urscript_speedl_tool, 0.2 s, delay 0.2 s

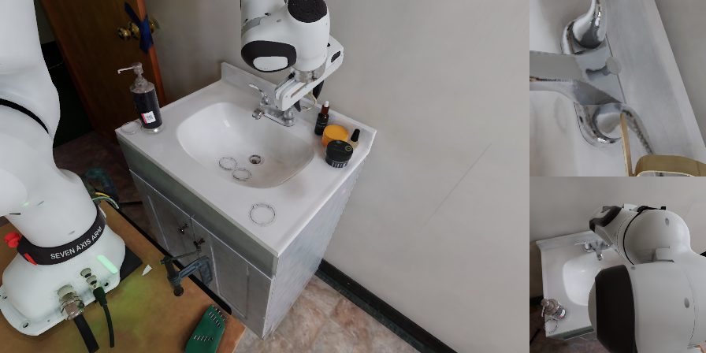R 148 424 721, 20 85 49, 74 -45 49, 56. Camera 534, 5 72 69, 100 -6 0

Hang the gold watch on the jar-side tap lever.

speedl(in_tool([-0.005, -0.007, 0.018, 0.00, 0.00, 0.00]), a=5)
rq_move(104)
